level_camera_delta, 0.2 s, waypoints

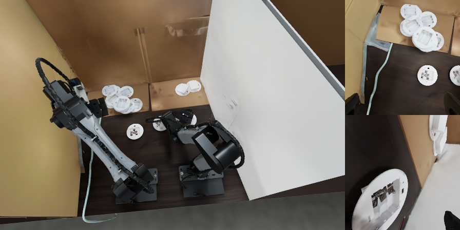R 56 875 456, 34 59 73, 24 -80 54, 93. L -321 609 357, -19 82 54, 94 0 33, 93. Camera 923, -2 88 48, 100 3 0

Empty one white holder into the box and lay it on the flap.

R500500500500500500500 L500500500500500500500
